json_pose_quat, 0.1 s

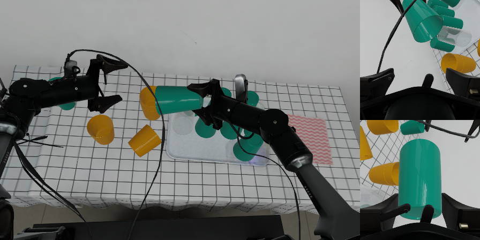R 361 -59 279, 53 73 -43, 40 24 89, 63. L 385 147 290, 53 -75 -39, -39 20 -90, 99. Camera 5 10 838, 45 -5 -89, 4 -100 8
{"right": {"position": [0.361, -0.059, 0.279], "rotation": [0.121, 0.334, 0.778, 0.518], "gripper": 0.063}, "left": {"position": [0.385, 0.147, 0.290], "rotation": [0.114, -0.333, 0.765, -0.539], "gripper": 0.099}}

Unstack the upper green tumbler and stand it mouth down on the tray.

{"right": {"position": [0.349, -0.082, 0.277], "rotation": [0.162, 0.285, 0.829, 0.454], "gripper": 0.022}, "left": {"position": [0.393, 0.187, 0.273], "rotation": [0.152, -0.316, 0.817, -0.458], "gripper": 0.100}}
